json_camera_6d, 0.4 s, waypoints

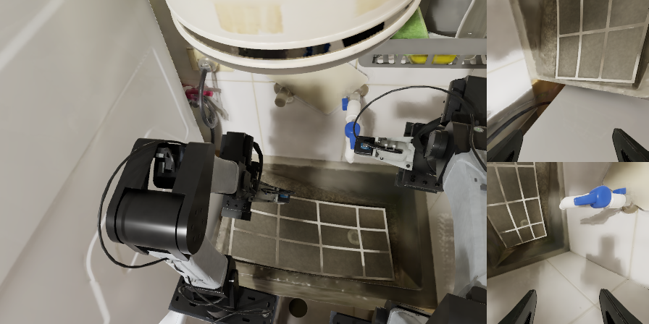R 301 -7 629, 8 1 100, 18 -98 -1, 62. L 1 74 854, 11 18 98, -17 97 -16, 90. Camera 969, -14 -56 -82
{"right": {"position": [0.301, -0.007, 0.629], "rotation": [-0.980, -0.182, 0.082, 0.182, -0.983, -0.008], "gripper": 0.062}, "left": {"position": [0.001, 0.074, 0.854], "rotation": [0.979, 0.147, -0.140, -0.169, 0.972, -0.162], "gripper": 0.090}}

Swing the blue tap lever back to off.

{"right": {"position": [0.308, 0.004, 0.620], "rotation": [-0.974, -0.214, 0.078, 0.214, -0.977, -0.013], "gripper": 0.070}, "left": {"position": [0.001, 0.074, 0.854], "rotation": [0.979, 0.147, -0.139, -0.169, 0.972, -0.161], "gripper": 0.092}}
